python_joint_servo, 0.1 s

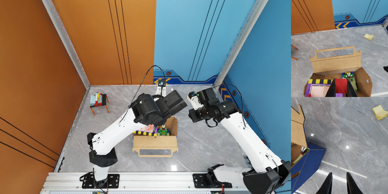R joints 20 72 79 -66 0 0, 280 -204 236, 47 16 -87, 34 -94 1, 26. L joints -69 111 146 -93 -44 -46, 250 -8 381, 78 -11 -61, -16 -99 -3, 16. Camera -135 49 875, 65 1 -76, 0 -100 -1
right.servo_j([0.346, 1.260, 1.376, -1.158, 0.000, -0.002])
right.gripper.move(0.026)
left.servo_j([-1.203, 1.929, 2.541, -1.619, -0.764, -0.801])
left.gripper.move(0.016)

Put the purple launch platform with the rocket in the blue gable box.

left.servo_j([-1.180, 1.911, 2.450, -1.540, -0.810, -0.845])
left.gripper.move(0.001)
